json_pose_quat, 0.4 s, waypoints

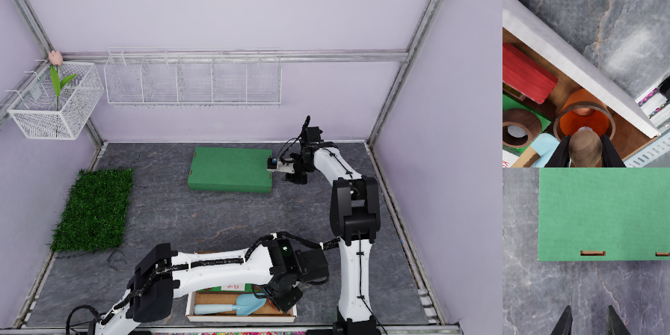R 519 -184 58, 32 44 -84, 94 -5 33, 29. L 100 -130 69, 1 -4 -100, -78 -63 2, 26. Camera -128 -54 864, 65 -1 -76, -1 -100 0
{"right": {"position": [0.519, -0.184, 0.058], "rotation": [0.044, -0.669, -0.686, -0.281], "gripper": 0.029}, "left": {"position": [0.100, -0.130, 0.069], "rotation": [0.016, 0.903, -0.430, 0.015], "gripper": 0.026}}

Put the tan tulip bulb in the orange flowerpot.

{"right": {"position": [0.517, -0.184, 0.054], "rotation": [0.048, -0.669, -0.688, -0.278]}, "left": {"position": [0.101, -0.130, 0.051], "rotation": [0.011, 0.907, -0.422, 0.008], "gripper": 0.019}}
